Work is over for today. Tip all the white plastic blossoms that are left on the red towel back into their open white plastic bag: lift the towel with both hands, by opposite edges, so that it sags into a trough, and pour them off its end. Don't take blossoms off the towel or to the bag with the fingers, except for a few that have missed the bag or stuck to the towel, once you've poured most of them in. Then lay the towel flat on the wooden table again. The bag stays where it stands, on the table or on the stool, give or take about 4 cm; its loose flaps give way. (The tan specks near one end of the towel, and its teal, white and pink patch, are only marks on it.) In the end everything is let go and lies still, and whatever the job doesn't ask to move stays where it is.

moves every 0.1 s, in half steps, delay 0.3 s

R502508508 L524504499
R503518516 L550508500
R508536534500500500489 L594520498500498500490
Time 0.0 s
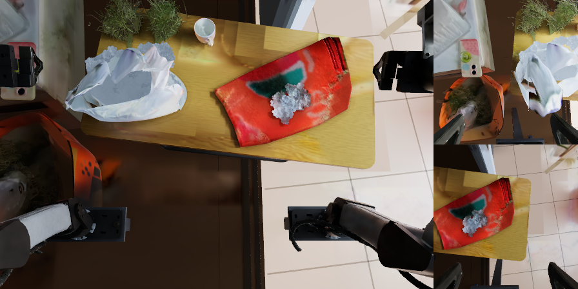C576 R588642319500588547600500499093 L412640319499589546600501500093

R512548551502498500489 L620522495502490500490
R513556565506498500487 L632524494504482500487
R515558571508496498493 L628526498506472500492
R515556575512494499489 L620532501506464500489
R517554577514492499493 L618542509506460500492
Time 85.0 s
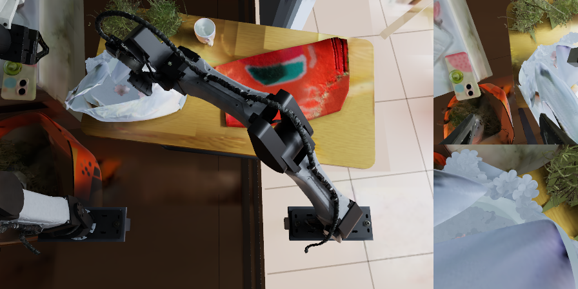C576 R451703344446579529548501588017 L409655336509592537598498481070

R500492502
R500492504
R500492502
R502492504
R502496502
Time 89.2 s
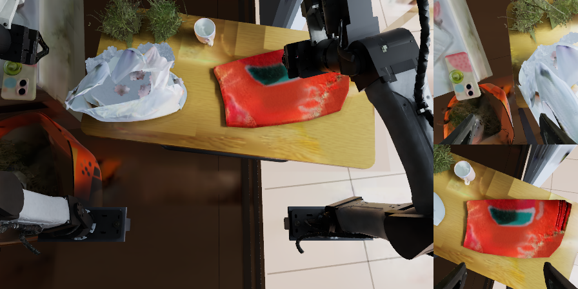C576 R552659334486588546597503523084 L409655336509592537598498481070

R511506484496500496500
R507506486
R507506486
R507504486
R506502490
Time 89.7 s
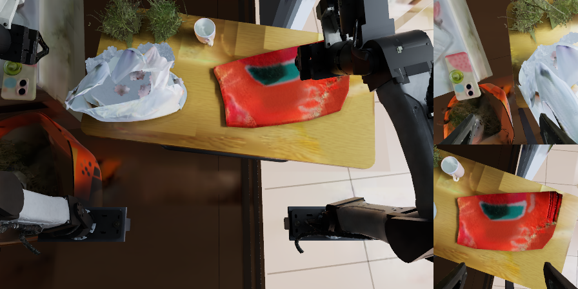C576 R555659333488589545598503520084 L409655336509592537598498481070

R504500494
R502502496
hold
hold
hold
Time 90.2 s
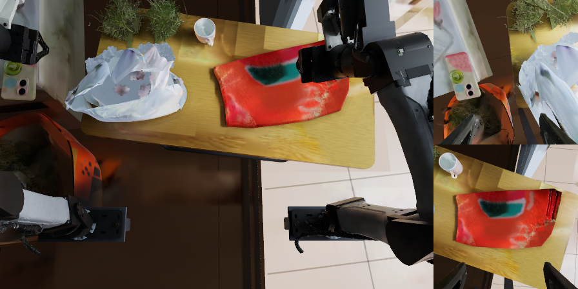C576 R556660332489589544598502520084 L409655336509592537598498481070

hold
hold
hold
hold
hold
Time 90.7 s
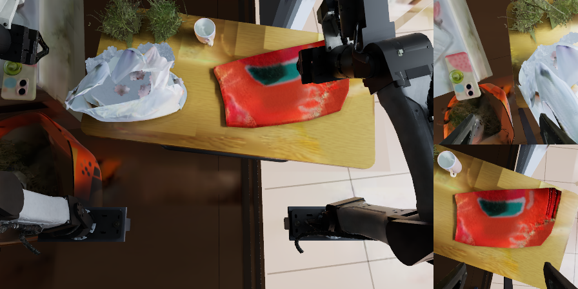C576 R556660331490589543598501520084 L409655336509592537598498481070

hold
hold
hold
hold
hold
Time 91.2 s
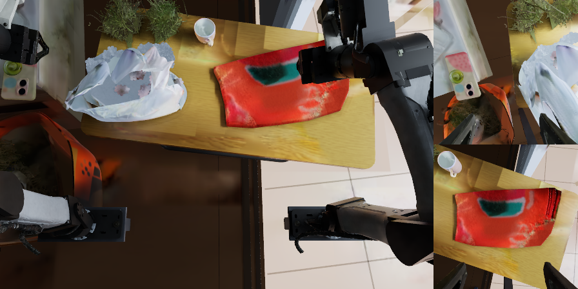C576 R556660331490589544598501520084 L409655336509592537598498481070

hold
hold
hold
hold
hold
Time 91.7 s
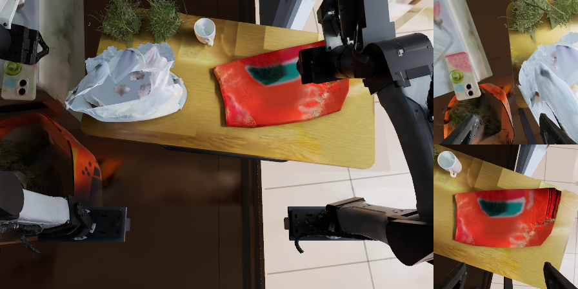C576 R556660331490589544598501520084 L409655336509592537598498481070

done
